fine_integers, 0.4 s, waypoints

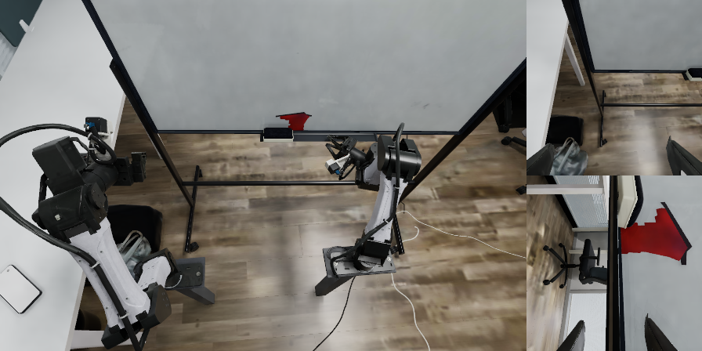R 443 -277 0, 68 74 -1, 2 0 100, 47. L 207 329 330, 82 -6 -57, -7 -100 0, 91. Camera -183 23 896, 49 -3 -87, -7 -100 0
44337,-27739,-36,7205,18018,17907,4661,20688,32920,32967,27539,-946,14329,9082

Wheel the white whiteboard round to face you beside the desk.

43192,-29660,-36,9538,18155,16974,5867,20628,32863,32983,27566,-923,14275,9180
